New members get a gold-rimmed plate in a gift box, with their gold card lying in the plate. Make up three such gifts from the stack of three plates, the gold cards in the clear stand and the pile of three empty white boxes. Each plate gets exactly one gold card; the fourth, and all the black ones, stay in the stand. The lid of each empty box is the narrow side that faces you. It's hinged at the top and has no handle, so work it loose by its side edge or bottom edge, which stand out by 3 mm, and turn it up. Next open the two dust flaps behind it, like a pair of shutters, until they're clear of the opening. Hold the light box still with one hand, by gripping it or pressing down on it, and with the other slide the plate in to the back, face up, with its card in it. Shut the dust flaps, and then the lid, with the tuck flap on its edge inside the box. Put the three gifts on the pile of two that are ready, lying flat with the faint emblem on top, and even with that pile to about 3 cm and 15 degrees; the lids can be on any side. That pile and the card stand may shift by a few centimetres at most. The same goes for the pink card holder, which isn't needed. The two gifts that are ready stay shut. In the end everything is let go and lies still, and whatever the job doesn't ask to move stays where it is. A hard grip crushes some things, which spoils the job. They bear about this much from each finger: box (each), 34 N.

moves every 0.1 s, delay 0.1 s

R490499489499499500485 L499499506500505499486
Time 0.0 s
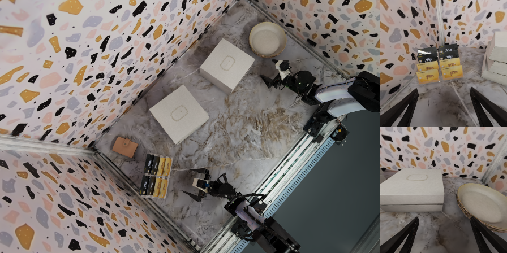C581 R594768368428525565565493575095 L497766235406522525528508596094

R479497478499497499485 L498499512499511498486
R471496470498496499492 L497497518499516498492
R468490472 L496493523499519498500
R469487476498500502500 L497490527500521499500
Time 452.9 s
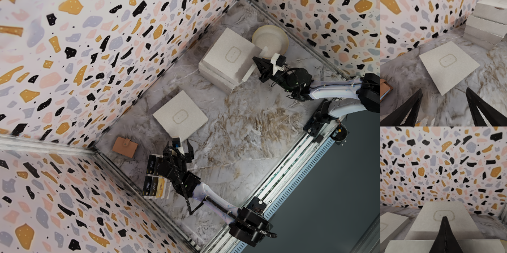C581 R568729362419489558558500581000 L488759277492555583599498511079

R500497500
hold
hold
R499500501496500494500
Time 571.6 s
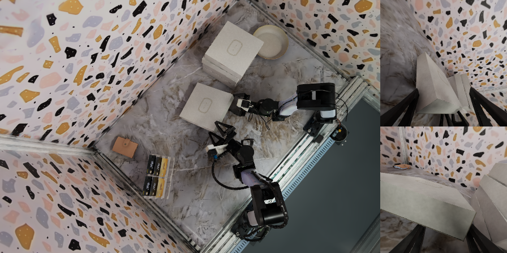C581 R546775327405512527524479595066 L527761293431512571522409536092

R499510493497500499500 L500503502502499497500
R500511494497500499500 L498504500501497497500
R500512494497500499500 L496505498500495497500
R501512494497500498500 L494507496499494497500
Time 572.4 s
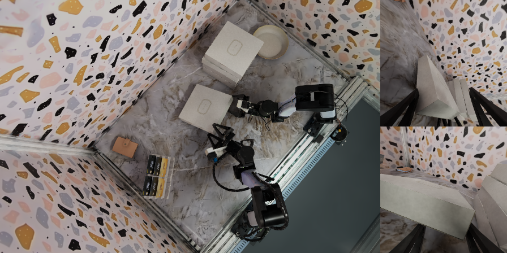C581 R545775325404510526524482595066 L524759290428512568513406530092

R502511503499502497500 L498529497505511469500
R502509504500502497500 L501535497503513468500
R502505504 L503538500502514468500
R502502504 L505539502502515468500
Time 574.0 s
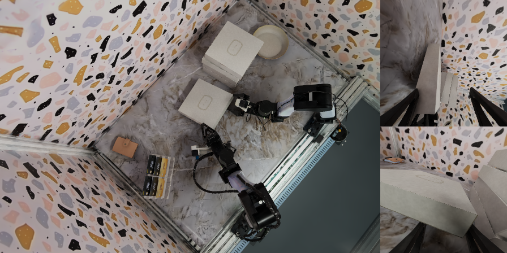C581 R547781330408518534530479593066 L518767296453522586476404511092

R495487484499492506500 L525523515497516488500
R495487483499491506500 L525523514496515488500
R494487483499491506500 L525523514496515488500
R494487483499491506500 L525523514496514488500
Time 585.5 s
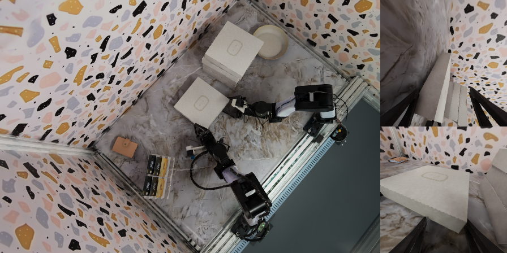C581 R545786326408528528527494596066 L510776296445528579476405517092

R495504503494504499500
R495501503496503501500 L501501500
R496500503497502501500
R497498503
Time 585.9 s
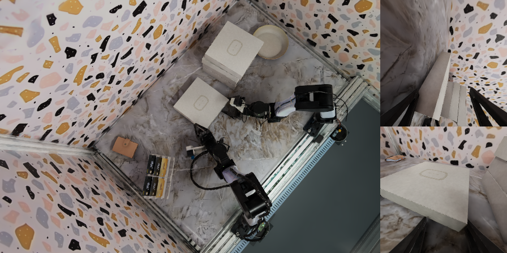C581 R544787326409531529529498596066 L510776296445528579476405517092

R498498502
R498498502 L501501500
R498498502
R498498502
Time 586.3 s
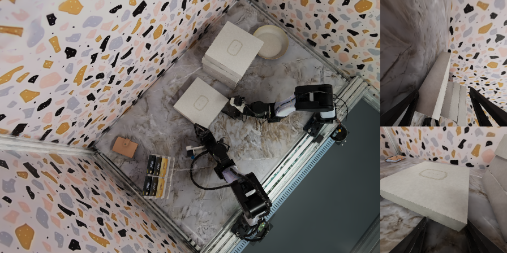C581 R544787326409531529530499595066 L510776296445528579476404517092

R498497502
R498497502
R498497502
R498497502
R499497502
R499496502
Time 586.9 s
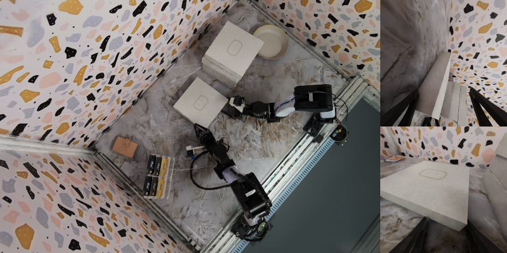C581 R544788326410532529530499595066 L510776296445528579476404517092

R499496502
R499496502 L491498497500496501460
R499497501 L481494493500491503460
L478493494499491505460
R502501500 L475492494498491507460
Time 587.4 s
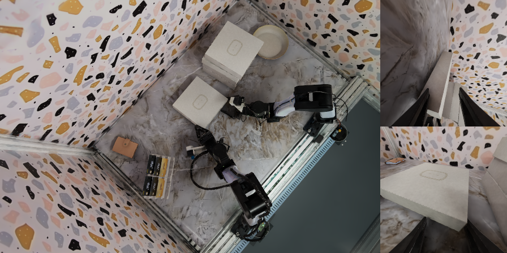C581 R543786327409529529530500595066 L509776296444528578476405517044

R502503500 L476497497494496508468
R503503500 L477503498490500508488
R503503501 L479511499486504508500
R504504505501503498500 L480522495482505507500
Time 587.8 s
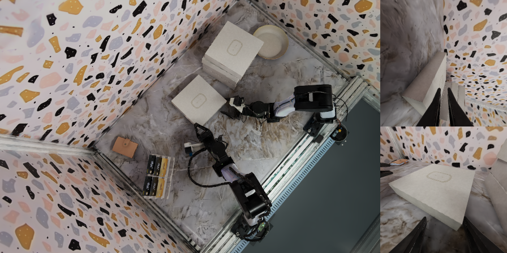C581 R542786325408529525527501596066 L508771301448524582484403518013

R505504508501504498500 L479532489479505506500
R505504508501504498500 L478536487479505505500
R504504508501504498500 L479535485481502504500
R504504507501504498500 L481534485482501504500
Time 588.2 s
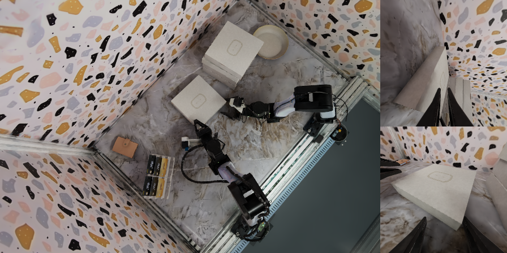C581 R542786325408529526527501596066 L508773303457530585492405529013

R504504506501503498500 L481533485482502504500
R503504504501502498500 L480532484484501503500
R503504502 L478532483484502504500
R503504501 L479533483483503504500
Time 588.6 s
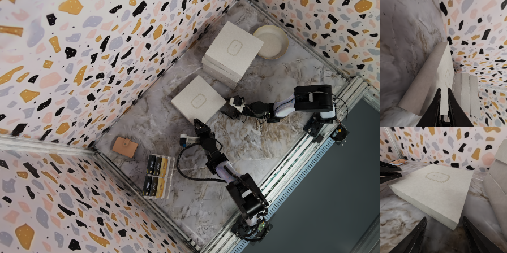C581 R543786326408528528530500596066 L508775304464534587499407536013

R502504500 L480531483484501503500
R502503500 L480528483487498502500
R501502499 L481527481489495501500
L480526481490493501500
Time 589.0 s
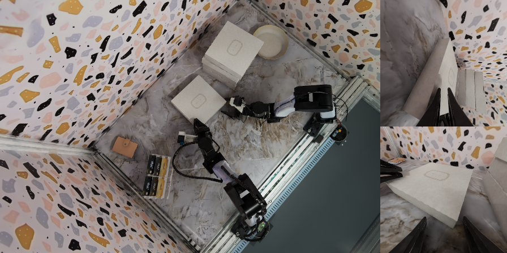C581 R543787326409530529530499595066 L508777305471538588504409540013

L479526480490492501500
L478526480490491501500
L480526481490491500500
L486525483491492499500
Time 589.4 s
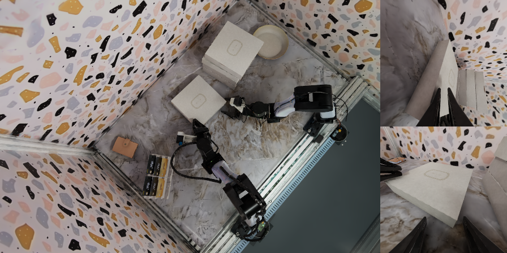C581 R543787326409530529530499595066 L505777304469537587506409541012

L492525486491494498500
L496525487492495497500
L498524488492496496500
L499524489492496496500
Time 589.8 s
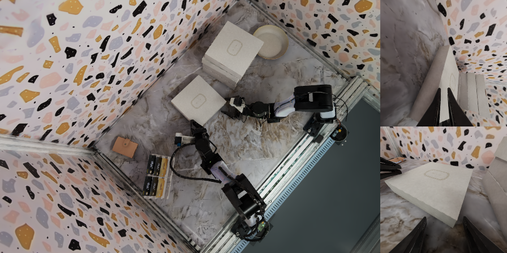C581 R543787326409530529530499595066 L503777303465537586507409542012

L501523489492497495500
L501523489492497495500
L502523490493498495500
L503523490493498495500
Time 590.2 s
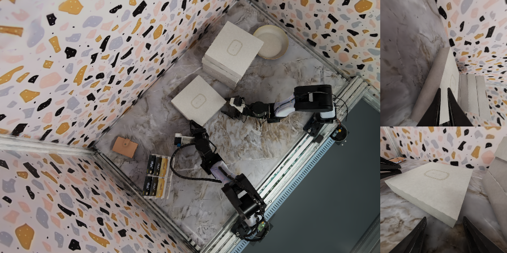C581 R543787326409530529530499595066 L503777303464537586507410542012

L503523490493498495500
L503523490493498495500
L503523490493499495500
L503523490493499495500
L504523490493499495500
L500500500500500500500
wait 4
L502486505505502502500
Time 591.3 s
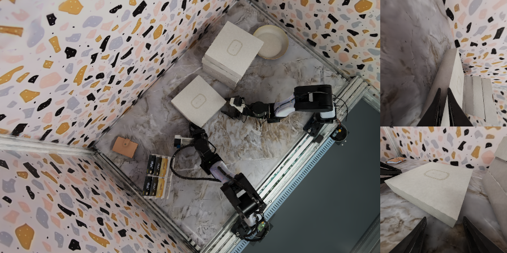C581 R544787326409530529530499595066 L501782301462543582504412548012

L504482508506503503500
L502476510508503504500
L501476510508503504500
L501476510508503504500
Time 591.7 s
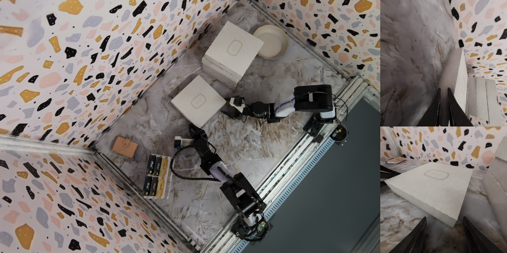C581 R544787326409530529530499595066 L502783300463544582503413549012

L501478509507502504500
L501481507506502503500
L500484505505501502500
L499488503503501501500
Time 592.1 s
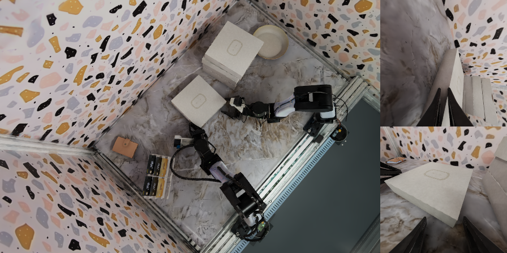C581 R544787326409530529530499595066 L502780302463540584506411545012

L499491502
L499494501
L499498501
hold
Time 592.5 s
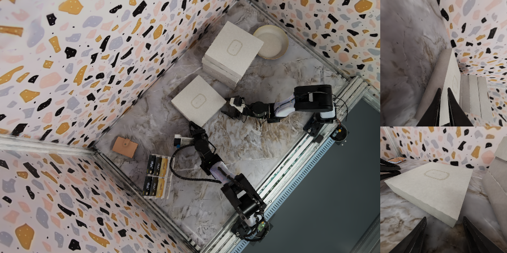C581 R544787326409530529530499595066 L502778302463538585507410543012

hold
hold
hold
L500502499
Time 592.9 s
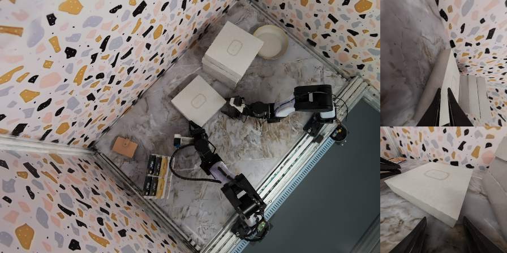C581 R544787326409530529530499595066 L501777303463537585507410542012

L500503499
R499499499499499500500 L497506497497497499500
R498498498 L494509496495495499500
R498498498 L494509496495495499500
R498498497500498501500 L493511494494494498500
R498497498 L494513493493495498500
R498497497499498501500 L494514493492495497500
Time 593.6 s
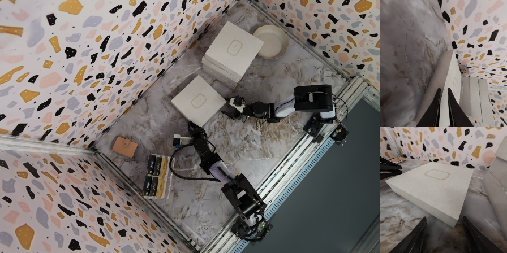C581 R543787326409530528529500596066 L500779302461541583504411546012

R498497497 L496514494492496497500
R498496497499498502500 L498515494492497496500
R498496498 L499514494493498497500
R498496498 L499512494494498497500
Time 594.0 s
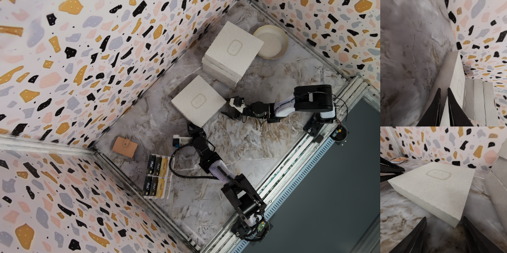C581 R543787325408530526527500596066 L500781301462546580501414550012

R498496499 L499509495495498498500
R498496499 L498507496496498499500
R498497500 L498505496497498500500
R499497500 L498504497498498500500
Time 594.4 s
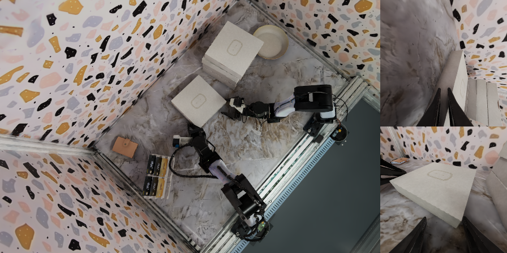C581 R543786325408529525527500596066 L500782301462549579500415553012

R499498500 L498503497
L499502498
L500502498
hold
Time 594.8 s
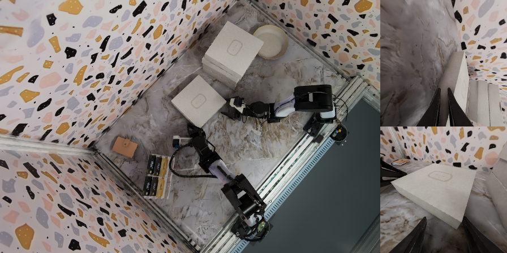C581 R543786324408529525527501596066 L500783300461550578499416554012

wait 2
L499501502
L497501504500502500500
L496501505500503500500
L495502506501504500500
L497505506500505500500
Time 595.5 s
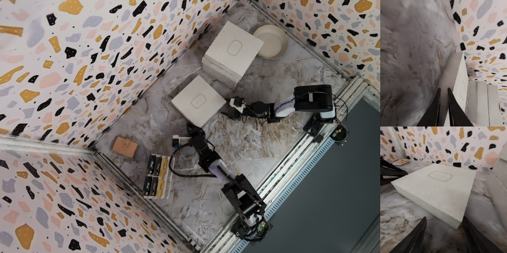C581 R543786324408529525527501596066 L499781302461548578500415552012

L497509505499505499500
L497512504499505499500
L498514504498505498500
L498517503498505498500
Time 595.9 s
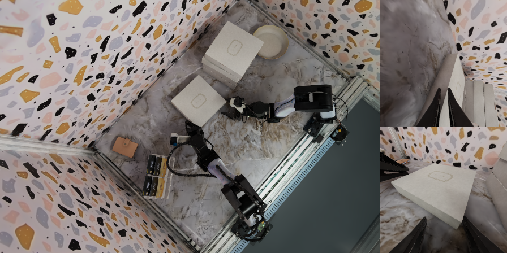C581 R543786324408529525527501596066 L497779303462547580502414551012

L498516504498505498500
L498516504498505498500
L498516504498505498500
L497516504498505498500
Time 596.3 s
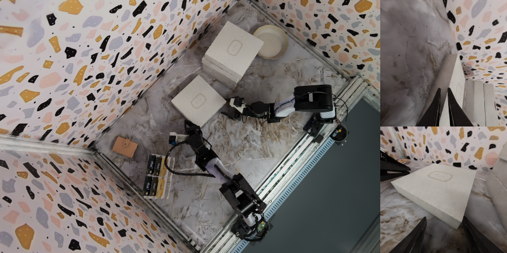C581 R543786324408529525527501596066 L496780304464546581503414551012

L497516504498506498500
L497516504498506498500
L498517504499506498500
L498517504499506498500
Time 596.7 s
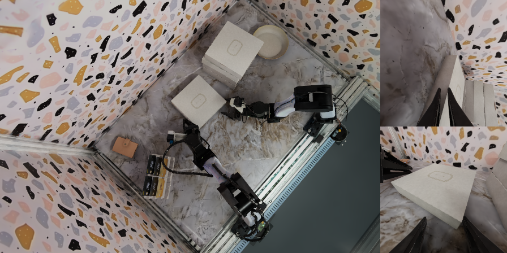C581 R543786324408529525527501596066 L494780306466546582504414550012

L499517503499506498500
L499515502499505498500
L500514501498504498500
L501514501498503498500
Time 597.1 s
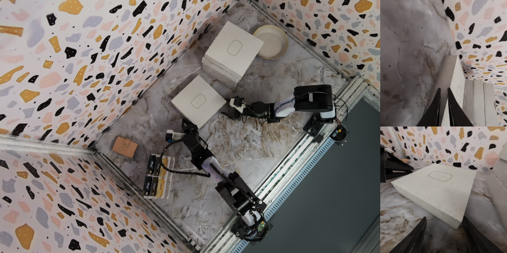C581 R543786324408529525527501596066 L494780306468546583505413550012

L502515501498503498500
L502515501498503498500
L501514500498502498500
L501508500
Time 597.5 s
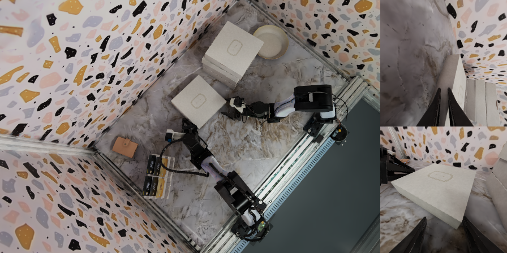C581 R543786324408529525527501596066 L494783306471548583504414551012

hold
hold
hold
hold
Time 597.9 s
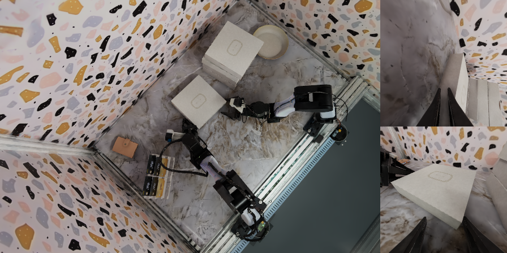C581 R543786324408529525527501596066 L494784307472548583504414551012

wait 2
L501498501501501499500
L503497502502502498500
R500500499 L506498503503503497500
R500500498500499500500 L508498503503503495500
R499501496499498500500 L510499503503504494500
R499501495499496500500 L511499503503505494500
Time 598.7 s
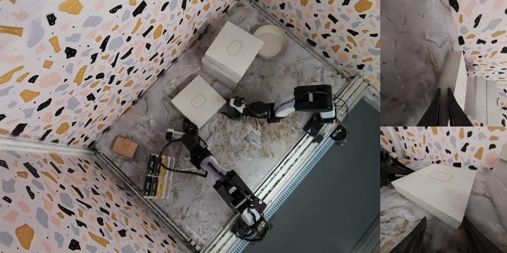C581 R543786324408529525527501596066 L496784307475547585504413550012

R499500495499497500500 L510500503502505495500
R499500495499497500500 L510500503502504496500
R499500495499497500500 L509497505503504497500
R499500495499497500500 L508493506504504499500
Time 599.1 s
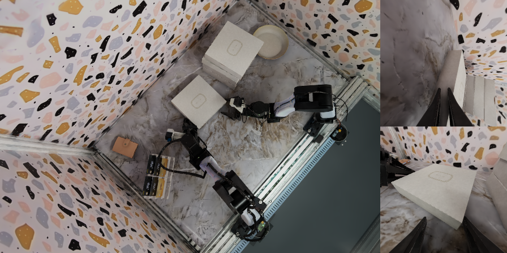C581 R543786324407529525526501596066 L496783307477547585503413549012

R499501495499497500500 L508489508506505500500
R499500495 L507484510508505502500
R499500496 L506480512510505503500
R499500497 L507478513511506504500
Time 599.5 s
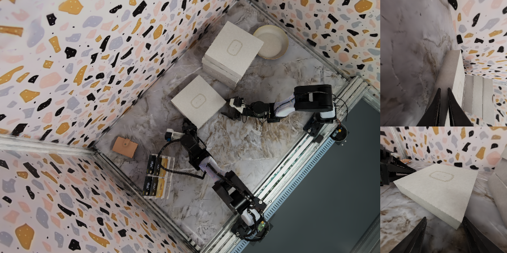C581 R542786324407529523525502597066 L495782307477544587505411546012

L508479512510506503500
L507484510508504502500
L507485509507504502500
L508484509508505502500
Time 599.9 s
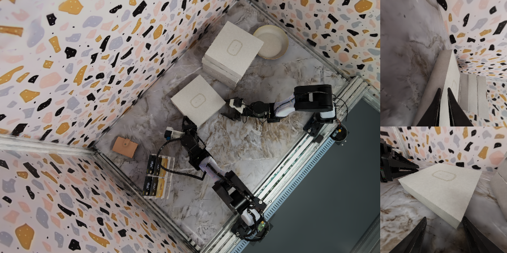C581 R542786323407529521523502597066 L495778309478538590508409541012

L508484509508505502500
L509483509508505502500
L507487508506504502500
L506490506505503501500
